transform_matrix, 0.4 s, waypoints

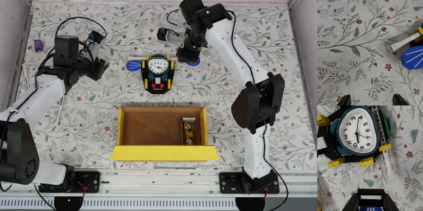R 421 -77 123, 9 24 -97, 95 -30 1, 31. L 409 211 107, 59 -34 -73, -49 -87 1, 46. Camera -6 11 867, 31 -1 -95, 1 -100 1
right matrix: 0.289 0.953 0.086 0.421 0.924 -0.302 0.235 -0.077 0.250 0.011 -0.968 0.123; gripper: 0.031
left matrix: 0.640 -0.488 0.593 0.409 -0.350 -0.873 -0.339 0.211 0.684 0.009 -0.730 0.107; gripper: 0.046

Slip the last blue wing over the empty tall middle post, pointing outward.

right matrix: 0.056 0.998 0.018 0.415 0.941 -0.059 0.332 -0.057 0.333 -0.001 -0.943 0.115; gripper: 0.026
left matrix: 0.638 -0.508 0.578 0.403 -0.363 -0.861 -0.356 0.209 0.679 0.017 -0.734 0.101; gripper: 0.047
